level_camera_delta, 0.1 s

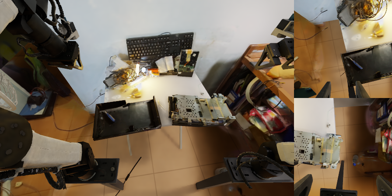R 425 241 349, -4 92 39, 100 3 3, 94. L -259 247 365, 2 91 40, 100 0 -6, 35. Camera 529, -1 76 65, 100 1 0

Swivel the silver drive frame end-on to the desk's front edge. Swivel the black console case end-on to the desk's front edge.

R489516488499504499500 L515522510502519504498
